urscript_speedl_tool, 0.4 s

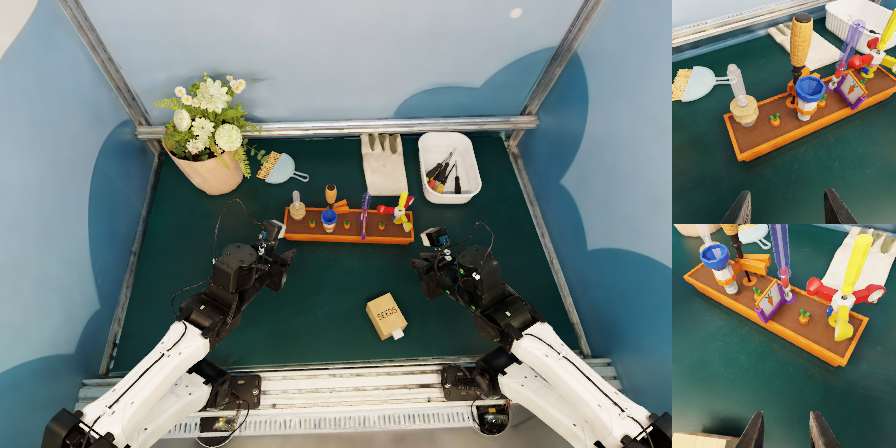R 197 774 343, -46 56 69, 85 6 52, 30. L -115 750 360, 42 47 78, 88 1 -48, 42. Camera 935, 1 87 49, 100 -1 0

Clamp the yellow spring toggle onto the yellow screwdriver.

speedl(in_tool([-0.001, 0.002, 0.001, 0.00, -0.01, 0.02]), a=5) # right
rq_move(170) # right
speedl(in_tool([-0.003, 0.001, 0.000, -0.01, -0.01, 0.00]), a=5) # left
rq_move(135) # left
